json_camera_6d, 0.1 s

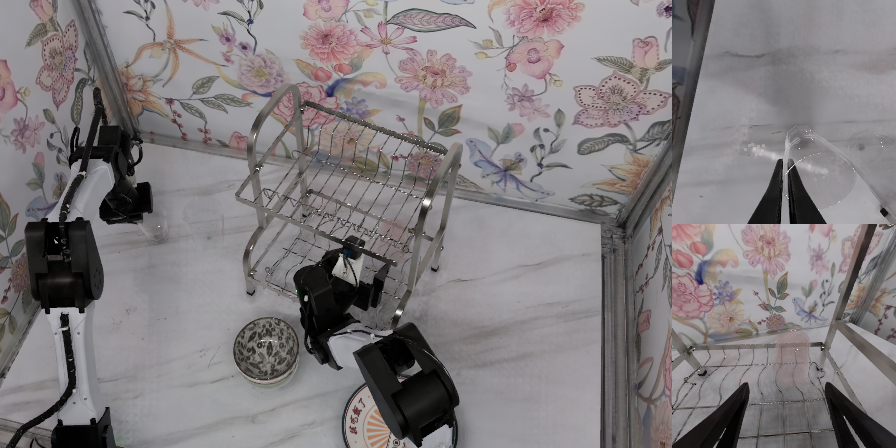R 60 66 1286, 51 -58 64, 86 41 -32, 77. L -414 -11 1420, 3 41 91, 98 -18 4, 6. Camera 1204, 0 -59 -80
{"right": {"position": [0.060, 0.066, 1.286], "rotation": [0.076, -0.707, -0.703, 0.857, 0.407, -0.317], "gripper": 0.077}, "left": {"position": [-0.414, -0.011, 1.420], "rotation": [-0.178, -0.896, 0.408, 0.983, -0.176, 0.042], "gripper": 0.006}}

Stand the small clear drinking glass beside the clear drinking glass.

{"right": {"position": [0.069, 0.058, 1.294], "rotation": [0.077, -0.701, -0.709, 0.848, 0.419, -0.323], "gripper": 0.078}, "left": {"position": [-0.414, -0.012, 1.420], "rotation": [-0.178, -0.896, 0.407, 0.983, -0.176, 0.042], "gripper": 0.003}}
